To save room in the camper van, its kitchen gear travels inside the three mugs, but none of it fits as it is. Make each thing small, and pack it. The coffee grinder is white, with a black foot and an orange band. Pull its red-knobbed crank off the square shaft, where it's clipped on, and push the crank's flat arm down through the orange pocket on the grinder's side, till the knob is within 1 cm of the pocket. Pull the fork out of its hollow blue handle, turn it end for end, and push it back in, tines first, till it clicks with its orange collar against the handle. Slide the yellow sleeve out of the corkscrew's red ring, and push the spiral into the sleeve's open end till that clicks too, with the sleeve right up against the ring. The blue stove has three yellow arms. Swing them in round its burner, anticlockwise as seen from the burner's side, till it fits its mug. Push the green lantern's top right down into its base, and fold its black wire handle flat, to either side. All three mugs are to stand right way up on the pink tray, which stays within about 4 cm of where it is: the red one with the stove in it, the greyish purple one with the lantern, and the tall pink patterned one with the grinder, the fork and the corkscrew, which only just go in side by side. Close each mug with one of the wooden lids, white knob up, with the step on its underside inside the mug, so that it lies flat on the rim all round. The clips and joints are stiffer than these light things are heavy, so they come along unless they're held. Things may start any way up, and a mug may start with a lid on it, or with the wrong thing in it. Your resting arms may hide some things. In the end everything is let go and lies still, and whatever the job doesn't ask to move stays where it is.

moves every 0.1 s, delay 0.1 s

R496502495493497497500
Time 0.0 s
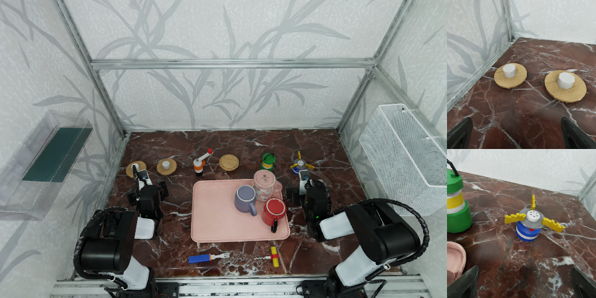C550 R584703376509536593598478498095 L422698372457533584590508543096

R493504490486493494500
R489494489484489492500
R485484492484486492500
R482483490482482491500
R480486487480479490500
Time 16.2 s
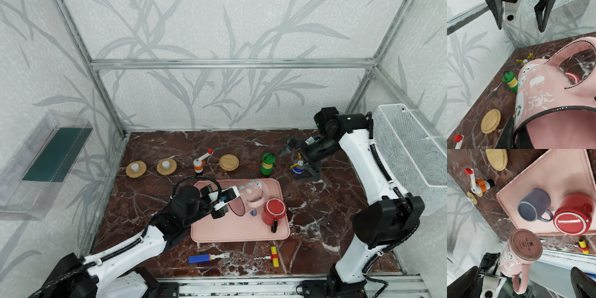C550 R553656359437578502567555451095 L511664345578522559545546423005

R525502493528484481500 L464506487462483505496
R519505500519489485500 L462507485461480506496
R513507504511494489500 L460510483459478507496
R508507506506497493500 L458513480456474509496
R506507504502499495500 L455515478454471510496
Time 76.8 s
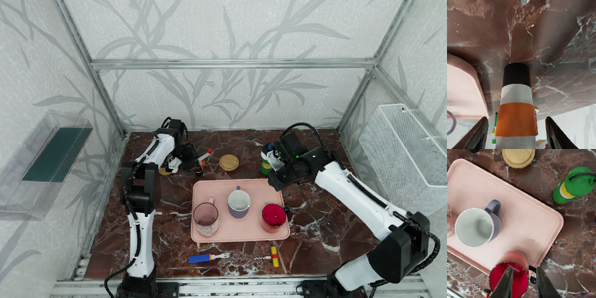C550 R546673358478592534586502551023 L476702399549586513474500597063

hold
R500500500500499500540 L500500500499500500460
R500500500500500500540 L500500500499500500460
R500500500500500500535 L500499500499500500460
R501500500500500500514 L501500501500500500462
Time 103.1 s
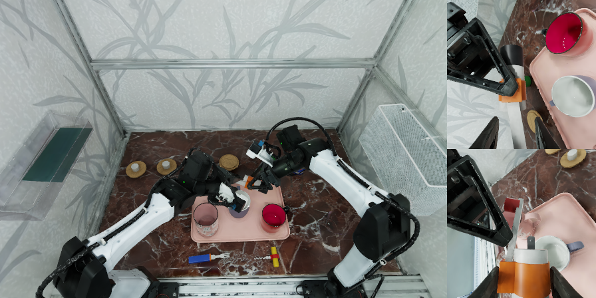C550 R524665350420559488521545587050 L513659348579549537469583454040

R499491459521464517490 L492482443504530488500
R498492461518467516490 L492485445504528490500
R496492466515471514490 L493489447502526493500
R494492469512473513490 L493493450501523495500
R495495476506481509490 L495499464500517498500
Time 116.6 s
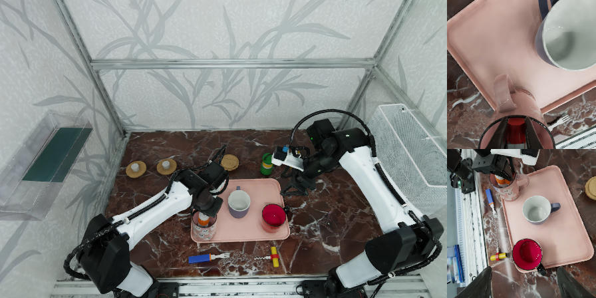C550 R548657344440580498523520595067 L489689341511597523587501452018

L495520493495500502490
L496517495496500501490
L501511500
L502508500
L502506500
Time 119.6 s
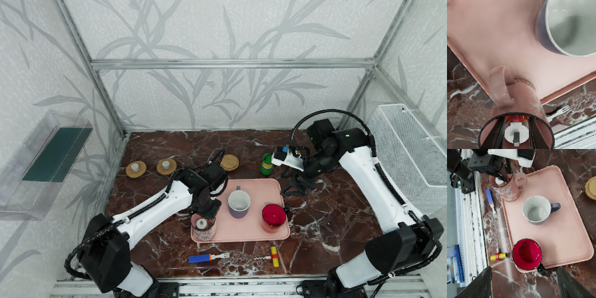C550 R548657344440580498523520595067 L487687338509598516587500451026

L494462489
L493479488
L493490489
L494491491
L496491494
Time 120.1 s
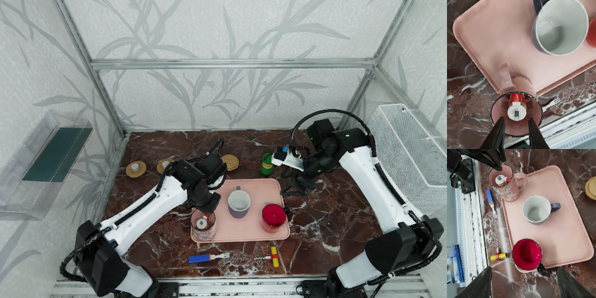C550 R548657344440580498523520595067 L487677337510598518587500451026

L498490496
L499491499
L499495501
L499499501
hold
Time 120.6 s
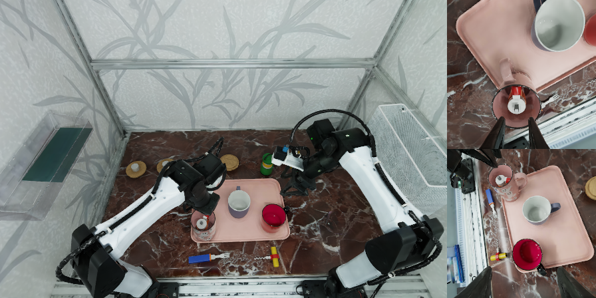C550 R548657344440580498523520595067 L486674335510598519588501452026

hold
hold
L502502482501511505514
L505503464501521510514
L511509445502535514508
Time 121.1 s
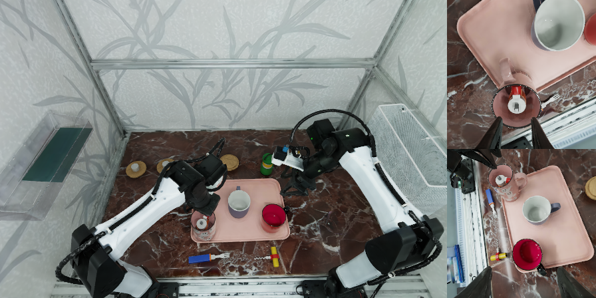C550 R548657344440580498523520595067 L487674333509598520586503448035

L511516438502543517500
L513531440503548518500
L515540445505550518500
L509554459504544517500
L506562473504537514500
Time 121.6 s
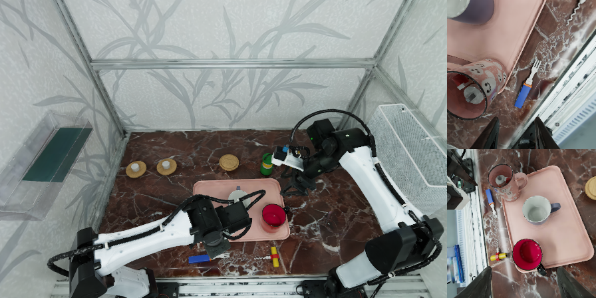C550 R548657344440580498523520595067 L495682308502598520540517410039

L499560492503523511500
L497556502502514508500
L501535506501508504500
L503519505501505501500
L504509503501504500500
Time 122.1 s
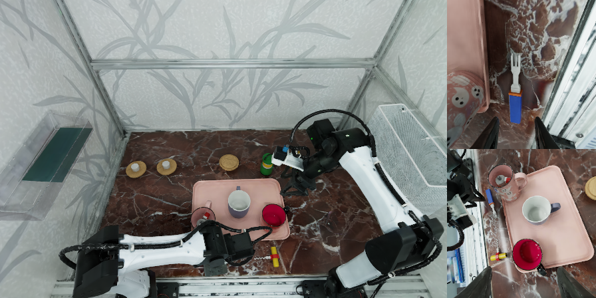C550 R548657344440580498523520595067 L493701303495597522514522404039

L500508502
L497508501500502503500
L496508500499502503500
L495507500499501503500
L496506500
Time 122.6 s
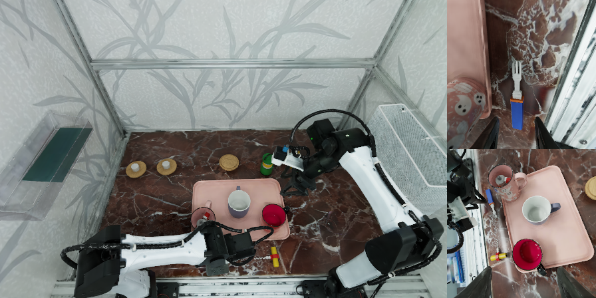C550 R548657344440580498523520595067 L495702304497597523512523404039

L498503500
hold
hold
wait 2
L503510504495501497500
L506518507490502494500
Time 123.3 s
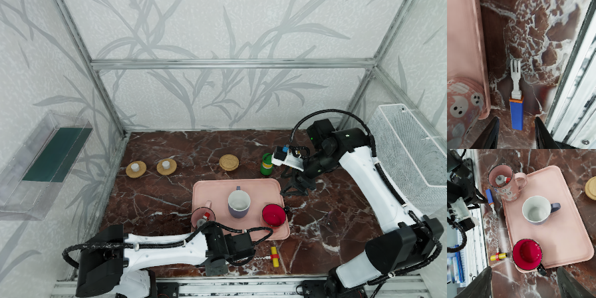C550 R548657344440580498523520595067 L494703304495597522512523403039

L507519506490503493500
L507518501492503495500
L507515498495503496500
L505515498496502497500
L502514498497501498500
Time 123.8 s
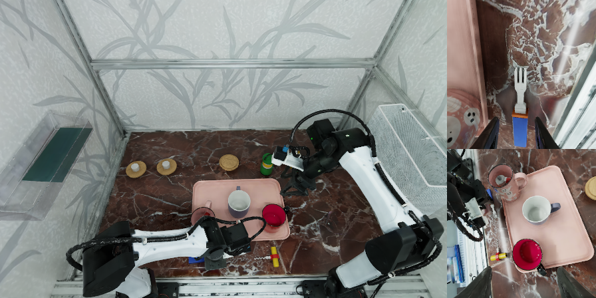C550 R548657344440580498523520595067 L493710308498599516513516402039

L502511499
L503510498
L503509498498500499500
L503510498
L503509498
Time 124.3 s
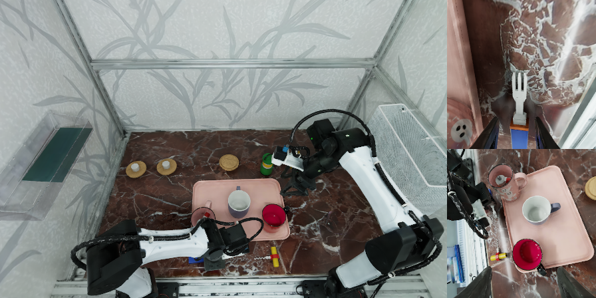C550 R548657344440580498523520595067 L493714308498599515512515402039

L502506497
L502503497
L503501497
L502501497
L502501497
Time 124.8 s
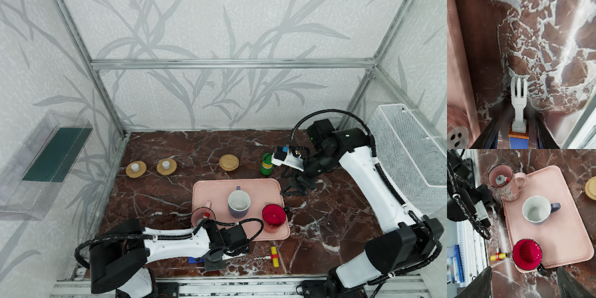C550 R548657344440580498523520595067 L493716308498599515513515402039

L501501497
L501500498
hold
hold
hold
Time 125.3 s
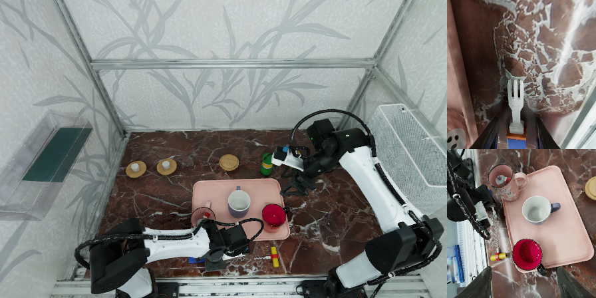C550 R548657344440580498523520595067 L493716307499599513513513402039

hold
R500500500500500500479 L500500500500500500461
R500500500500500500479 L500500500500500500461
R500500500500500500488 L500500500500500500483
L500500500500500500486
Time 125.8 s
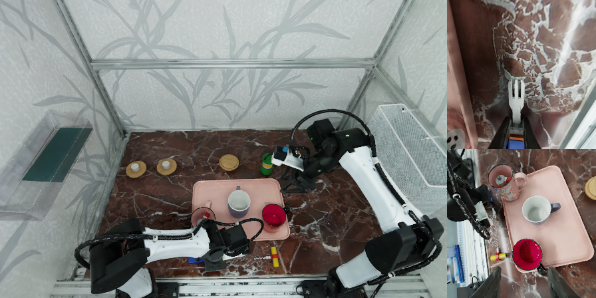C550 R548657344440580498523520595047 L493716307499599513513513402015

L500500500500500500486
L499500500500500500486
R495499508511502503500 L493485497499500503490
R489498516522504506500 L486470495497500506490
R487497514530506509500 L499452497497484499490
R485493514534506511500 L517439502499467489490
R486492514536507513500 L528440511498451481490
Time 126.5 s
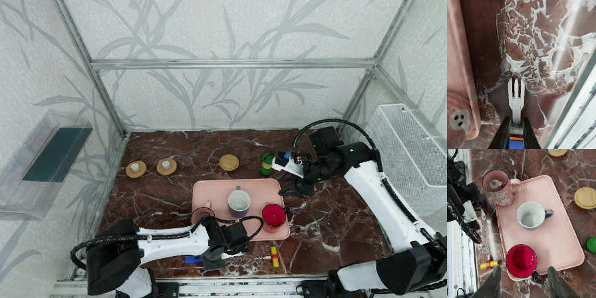C550 R547658343436576512524505597047 L493709307496599511518511402015

R487491516536508514500 L529448518496442479490
R488490516536508515500 L525456528493436479490
R488486516536508517500 L525459534491435478490
R489483515536507519500 L524461541489434476490
R490481514535506521500 L523464545488434476490
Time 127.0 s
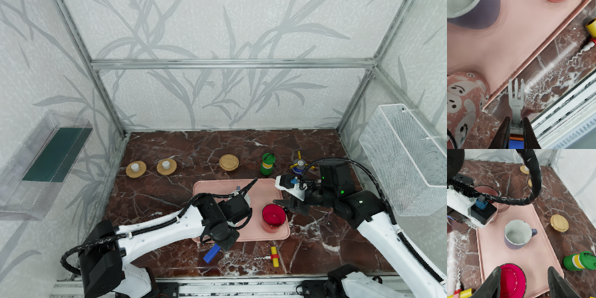C550 R543661339425553540530474592047 L503691317516598511578495438015

R491479513533506521500 L520464550486435475490
R491476512532505522500 L519461555486436474490
R492473510530504522500 L514458560487439473490
R494471509529504522500 L511456563487442472490
R495469508527504521500 L507455563488448473490
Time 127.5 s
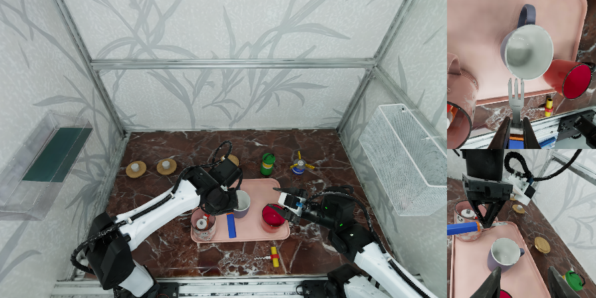C550 R540664339418525552538456581047 L506681336530594515595469507015

R496469506526503521500 L504454563490453474490
R497473506522503519500 L504455556492462478490
R498478506519503517500 L504456550494469480490
R498482507515504515500 L506468531496480486490
R498486508513504513500 L505481514497489491490
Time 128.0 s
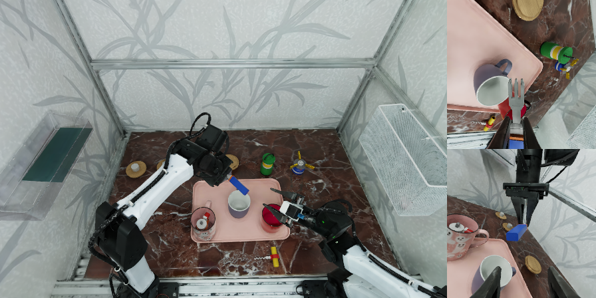C550 R536664340415498553546447571047 L506665362544585528561449561015

R490484514510504510500 L505491502498495495490
R481481519507504508500 L505493500499498497490
R485476516507504507500 L505492502500498497490
R494473514507506507500 L505492502501499497490
R503477511506507507500 L505492502
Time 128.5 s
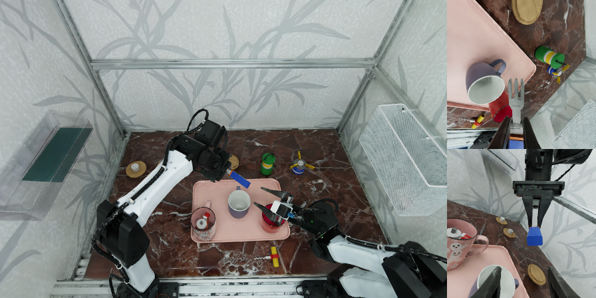C550 R530666343414493550546447571047 L506663363545585528554449567015

R504483509505506505500 L504493502
R503484508504505505500 L503494502
R503486508503505504500 L502495502
R502488507502504504500 L501497502
R501492505501503503500 L501498501
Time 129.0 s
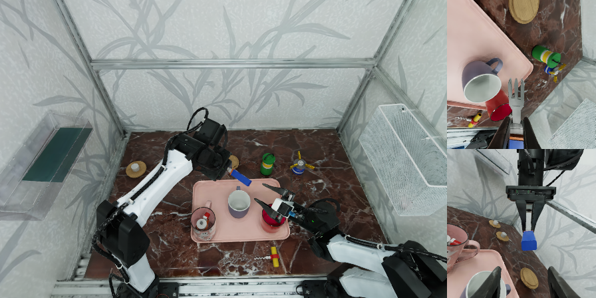C550 R530662344416488553550446567047 L507662364546584529553448567015

R500497503
hold
hold
hold
hold
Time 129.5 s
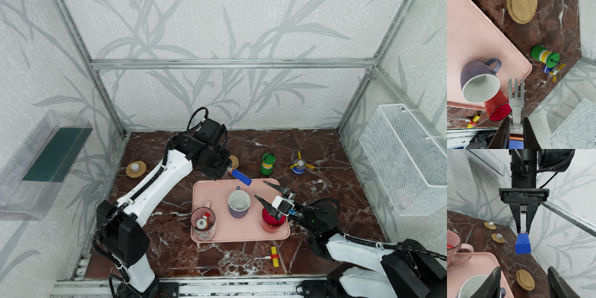C550 R531661345418486555553447566047 L507661364547583529552447567015

hold
R494501504501500500500
R488501508502501501500
R489500508
R491497508503502501500
R493492507504502501500
R492493507503501500500
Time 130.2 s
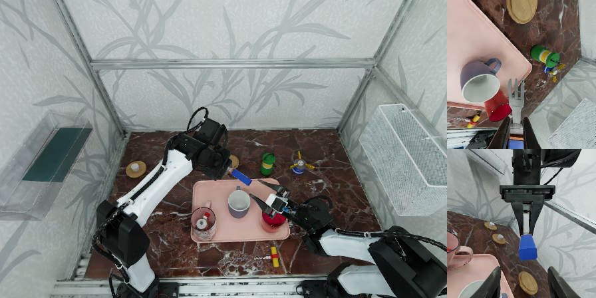C550 R526662348418485555553447566047 L507661364547583529552447567015

R492496506
R495499504
R494502504
R494504505
R493503506
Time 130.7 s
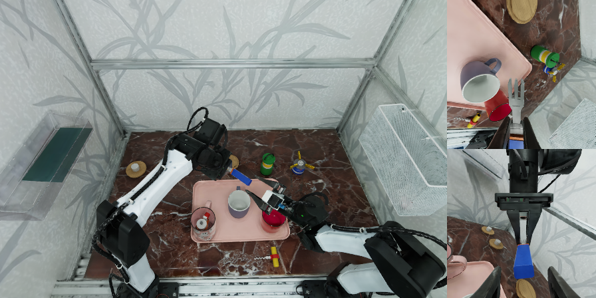C550 R523659349418483554554447565047 L507661364547583529552447567015

R495503505
R497504504
R499506502
R500506502
R500506501
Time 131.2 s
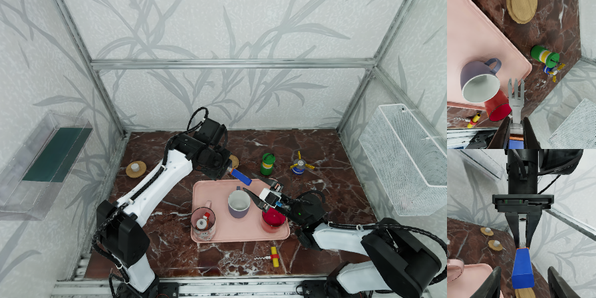C550 R522658351418482555555447565047 L507661364547583529552447567015

R500506501
R500506501
R500506501
R500505501
R500503500
